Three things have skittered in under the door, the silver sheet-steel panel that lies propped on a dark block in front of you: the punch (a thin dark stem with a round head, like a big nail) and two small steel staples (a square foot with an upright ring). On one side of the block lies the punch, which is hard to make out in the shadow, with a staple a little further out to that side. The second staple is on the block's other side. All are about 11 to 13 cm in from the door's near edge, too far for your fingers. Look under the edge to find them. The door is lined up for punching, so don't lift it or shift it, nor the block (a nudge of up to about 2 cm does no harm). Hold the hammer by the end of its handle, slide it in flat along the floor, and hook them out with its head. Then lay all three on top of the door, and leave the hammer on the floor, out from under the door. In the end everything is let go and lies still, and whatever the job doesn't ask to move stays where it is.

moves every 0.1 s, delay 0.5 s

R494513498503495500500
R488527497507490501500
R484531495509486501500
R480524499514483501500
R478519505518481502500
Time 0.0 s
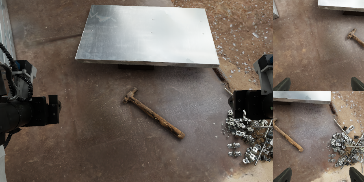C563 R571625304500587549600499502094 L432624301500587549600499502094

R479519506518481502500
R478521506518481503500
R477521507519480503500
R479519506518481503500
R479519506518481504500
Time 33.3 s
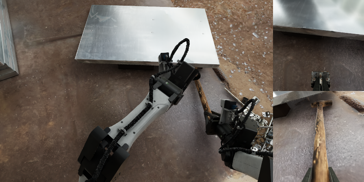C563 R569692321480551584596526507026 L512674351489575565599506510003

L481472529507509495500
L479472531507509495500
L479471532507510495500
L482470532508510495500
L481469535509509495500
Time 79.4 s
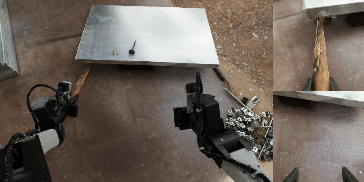C563 R538666316489572568599500516069 L430691345520547586597504475027

L494521504495494499490
L498522500494497498490
L503522500494499498490
L507522500494500498490
L507523499494500498490
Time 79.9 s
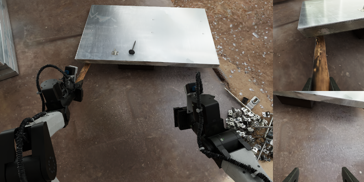C563 R538666316489572568599500516069 L434689359519548586597505476027

L509524499494501498490
L511524498494502498490
L514524498494503497490
L515525498494504497490
L517525498494505497490
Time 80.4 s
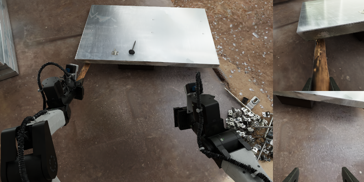C563 R538666316489572568599500516069 L434689360519548586597506476027

L516525497493505497490
L514525496493504497490
L513525495493504497490
L512526494493504497490
L511526494493504497490
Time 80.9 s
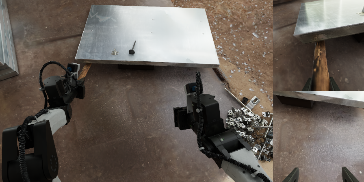C563 R538666316489572568599500516069 L436689361520548586597506475027

L511526494493504497490
L511525494493503497490
L510523492493503497490
L508521491493502497490
L507519491494502498490
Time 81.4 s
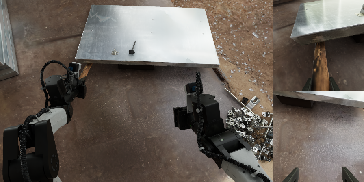C563 R538666316489572568599500516069 L436688361520548586596506474027

L506517491494502498490
L506515491494501498490
L505513492495501498490
L505511492495501499490
L504510492496501499490
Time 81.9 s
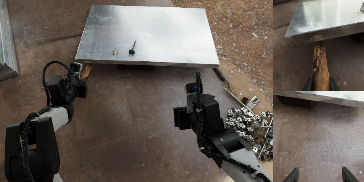C563 R538666316489572568599500516069 L438691362522548585596505472027

L503509493496501499490
L503509493496501499490
L502507494497501500490
L501506495
L501505496
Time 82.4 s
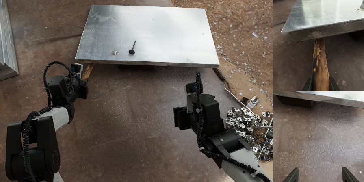C563 R538666316489572568599500516069 L438692362523549584596503472027

L500504497
L500503497
L500503498
L500502498
L500502498
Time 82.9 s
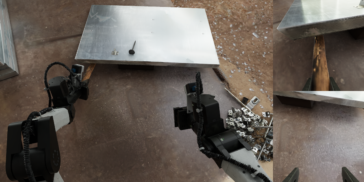C563 R538666316489572568599500516069 L439693361523550584596503472027

hold
hold
hold
hold
hold
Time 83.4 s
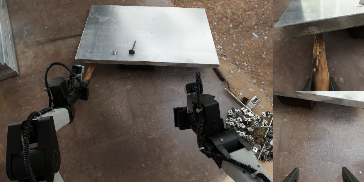C563 R538666316489572568599500516069 L439694360524550583596502472027

hold
L499498501
L499498501
L499498501
L493497496501495500490
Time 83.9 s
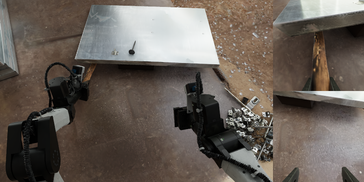C563 R538666316489572568599500516070 L439694360524551583596502471027

L487497491501491500490
L486496479501491500490
L483489474503491501490
L480481471504491501490
L477477470505490501490
L475474471506489502490
L473471471506489502490
L470470473507488503490
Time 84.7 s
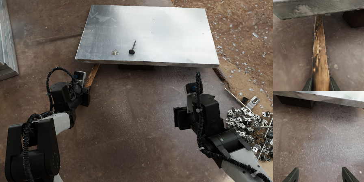C563 R538666316489572568599500516070 L441699351525556579595500470027

L469469473507488504490
L469468475508488505490
L468466477508489506490
L467464478508490507490
L467463479509491508490
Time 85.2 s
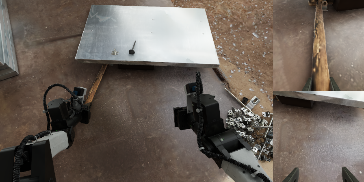C563 R538666316489572568599500516070 L443699331527560575595495469027

L468462480509491509490
L469462481509492510490
L471464496511493510490
L472468510513493510490
L459471522514494509490
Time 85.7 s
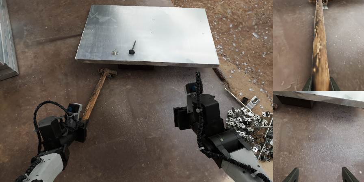C563 R538666316489572568599500516070 L441696310527566570595491471027

L444471527515495509490
L439470529515495509490
L431469532514495512490
L437468531515493515490
L430468532515492516490
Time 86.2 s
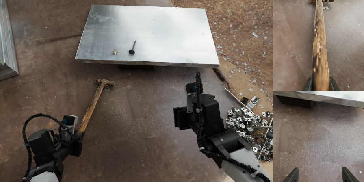C563 R538666316489572568599500516070 L439694301529568568595489471027

L438468531515492517490
L444467531515492517490
L443467530515492517490
L438468519515493517490
L433468510515494516490
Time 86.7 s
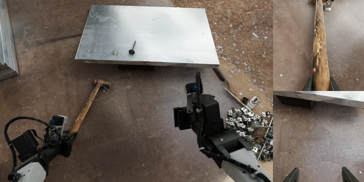C563 R538666316489572568599500516070 L431695302536566567593483467027

L439468510514494517490
L450473507516497516490
L459478506517499515490
L462480506516499513490
L466485510517498512490
